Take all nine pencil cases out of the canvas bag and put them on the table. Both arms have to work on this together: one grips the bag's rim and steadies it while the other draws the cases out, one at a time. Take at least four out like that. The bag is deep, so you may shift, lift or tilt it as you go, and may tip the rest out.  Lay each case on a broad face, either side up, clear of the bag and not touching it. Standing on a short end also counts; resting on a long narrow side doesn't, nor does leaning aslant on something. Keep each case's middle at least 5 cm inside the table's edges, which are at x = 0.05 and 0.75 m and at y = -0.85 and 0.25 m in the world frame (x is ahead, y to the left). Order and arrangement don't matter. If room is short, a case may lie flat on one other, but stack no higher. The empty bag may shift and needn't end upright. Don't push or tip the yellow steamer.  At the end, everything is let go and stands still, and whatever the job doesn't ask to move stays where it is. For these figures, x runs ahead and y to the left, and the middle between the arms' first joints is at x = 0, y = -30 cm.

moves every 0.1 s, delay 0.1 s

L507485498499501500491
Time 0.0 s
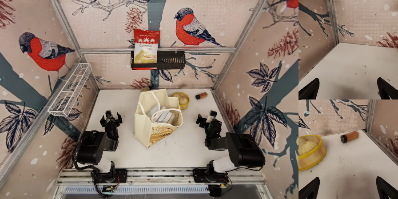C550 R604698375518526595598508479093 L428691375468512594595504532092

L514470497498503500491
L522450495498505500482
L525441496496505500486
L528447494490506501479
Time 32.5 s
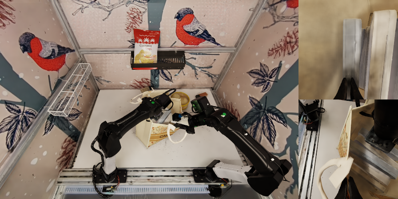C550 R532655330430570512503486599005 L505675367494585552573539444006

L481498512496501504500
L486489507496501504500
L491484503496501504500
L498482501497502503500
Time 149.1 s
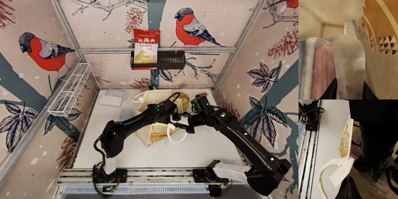C550 R532655330430570512504487599004 L530687357535588532572497431034

R501500497 L492497506502497502500
R501500497 L493497506503497503500
R501500497 L493497507504497504500
R501500497 L494497507505497505500
R501500497 L494497508506497506500
R501500497 L494497508506496506495
R501500497 L494497507505496505495
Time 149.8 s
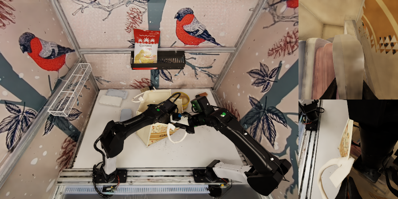C550 R532655330430570512504487599004 L530687357534588533572499430033

R501500497 L494497508504496505490
R501500497 L494498508504496505490
R501500497 L494497508504496504495
R501500497 L494498508504496504495
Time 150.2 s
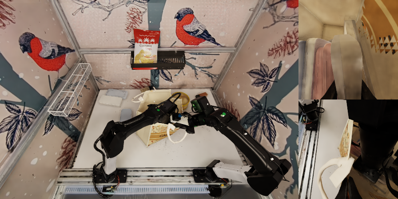C550 R532655330430570512504487599004 L530687357533588533572499430031

R501500497 L494498508504497504495
R501500497 L494498508504497504505
R501500497 L494498507504497504500
R501500497 L494498508504497504500
R501500497 L494498508504497504500
R501500497 L494498508504497505500
R501500497 L494498508504497504500
R501500497 L494498508504497504500
R501500497 L495498505504495506514
R501500497 L496499502504494507500
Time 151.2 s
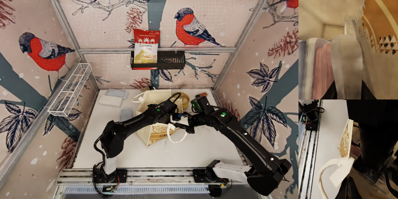C550 R532655330430570512504487599004 L530687357533588533572499431033

R501500497 L498500499503493508496
R501500498 L502501494501493507489
L501502496501493506493
L500502499501493505500
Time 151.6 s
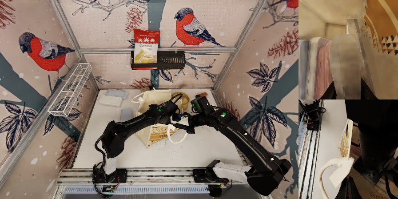C550 R533655329430571511503487599004 L528686357526589537574506433033

L508504495499497500500
L513504493497499498500
L516504492497500496500
L516504492497500496494
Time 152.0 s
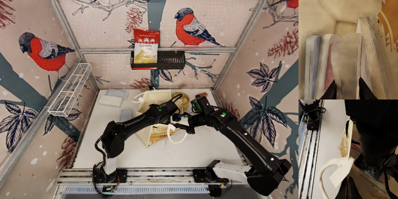C550 R533655329430571511503487599004 L525686358520589541577512437033

L516504492497500496494
L516504492497500497494
L516504492497501497504
L514504495497500497500
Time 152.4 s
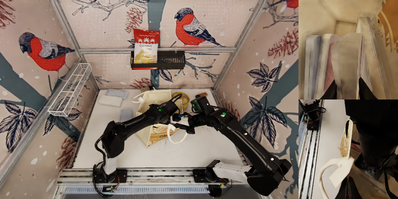C550 R533655329430571511503487599004 L525686358519589541577512438032

L513504495497501497500
L513504495497501497500
L513504495497501497500
L514504494497501497500
L514504494497501497500
L513504495497501497500
L513504495497501497500
L513504495497501497500
L513504494497501497500
L513504494497501497500
L512504495498501497500
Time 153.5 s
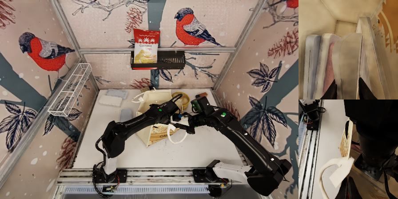C550 R533655329430571511503487599004 L526686358519589541578511438032

L511504495498501497500
L511504495498501497500
L511504495498501497500
L511504495498501497500
L511504495498501497500
L511504496498501497500
L510504496498502498500
L509504496498502498500
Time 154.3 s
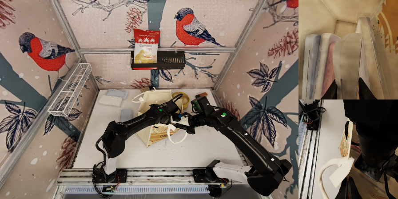C550 R533655329430571511503487599004 L526686358520589541578510439031

L509504496498502498500
L508504497
L508504497498502498500
L506504497495504495514
L505505497493506492500
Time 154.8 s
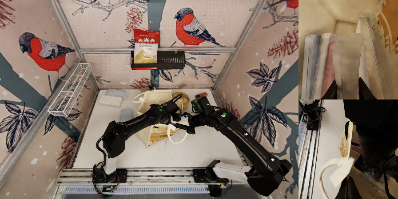C550 R533655329430571511503487599004 L527686358520589540578510438033

L502505498491508489496
L498504498490509488488
L498500497492508490492
L503490496496507491500
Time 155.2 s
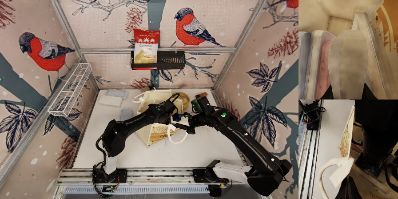C550 R533655329430571511503487599004 L527691358527591531577499436032

L505486496500506493500
L503486497501505495500
L503486497501504495500
L502486497501504495494
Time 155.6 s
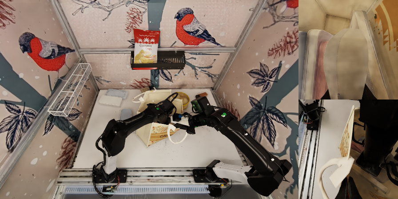C550 R533655329430571511503487599004 L527691358529591528575496434031

L502486497501504495494
L502486498501503495488
L501486499502503495488
L501486499502502496494
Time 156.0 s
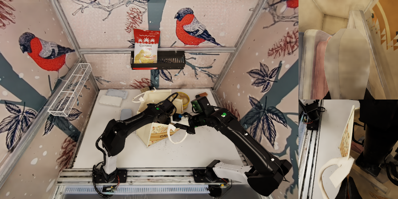C550 R533655329430571511503487599004 L527691357531591527574495433027

L501486499502502496494
L501486499502502495494
L500486500502502495504
L500486500502502496500
L501486499502502496500
L501486499502502496500
L500486499502502496500
L500486500502502495500
L500486500502502496500
L501486499502502496500
L501486499502502496500
L500486500502502495500
L500486500502502495500
L500486499502502496500
L501486499502502496500
L501486499502502496500
L500486500502502496500
L500486500502502495500
L500486500502502496500
L501486499502502496500
L501486499502502496500
L500486499502502496500
L500486500502502496500
L500486500502502496500
L500486500502502496500
L500486499502502495500
L494474498499503497500
L489462496497505499500
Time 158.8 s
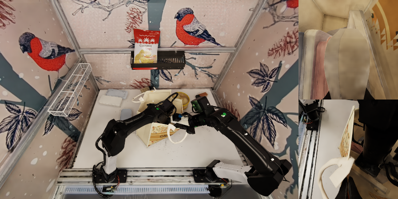C550 R533655329430571512503487599004 L527691357531591527574495433027

L484449498496501497500
L483442501496497494500
L478447505495491491500
L475449508495486490500
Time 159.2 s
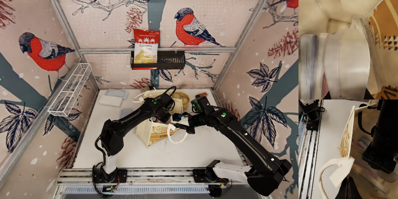C550 R533655329430571512503487599004 L525681358532591525574492434027

L479446510498482489500
L485441510501480489500
L492437502503481489500
L494437496505481489500
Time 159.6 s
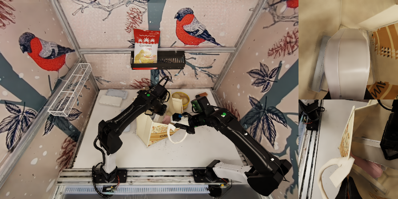C550 R533655329430570512503487599004 L519667364535589529584483449027

L496441492507482489500
L497442490509483489500
L495438497512483487500
L492432506514483485500
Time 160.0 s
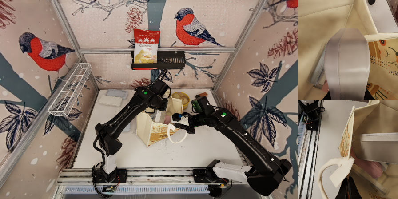C550 R533655329430570512503487599004 L520654364536585538590479461027

L483427513515483483500
L476425515516484482500
L464426511514486481500
L452425507514487481500
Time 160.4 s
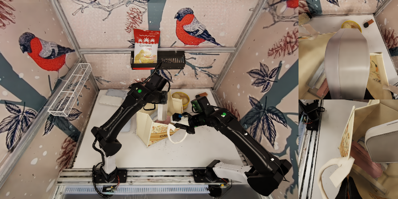C550 R533655329430570512503487599004 L518636367541573555591470472027

L462439503512491485500
L459442492510496484500
L454446486507499484500
L454455479503502484500
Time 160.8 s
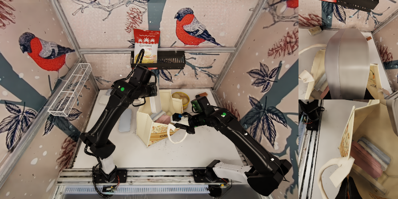C550 R533655329430570512503487599004 L504621369542563565590461480027

L455462476501503486500
L464469470499506487500
L480478474499508490500
L482488471497510493500
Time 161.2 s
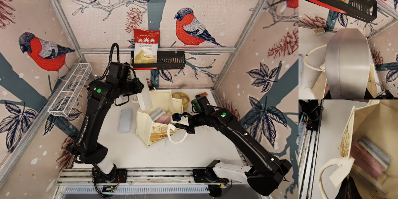C550 R533655329430570512503487599004 L487612365546559566585450485027

L480494467496511494500
L474499462495511495500
L480497466497510496500
L486505467498512496500
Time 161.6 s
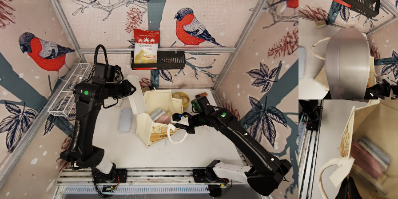C550 R533655329430570512503487599004 L478613359550562560583445487027

L488515471497512497500
L484524472496512497500
L489513479500511497500
L495514480501512496500
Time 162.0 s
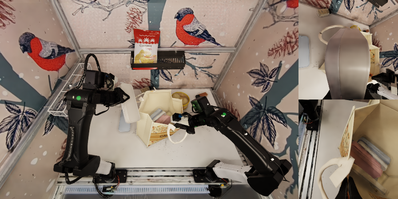C550 R533655329430570512503487599004 L470621352553567552582443490027

L498519481501512496500
L496528480499512496500
L498515487502510497500
L502514488503510496500
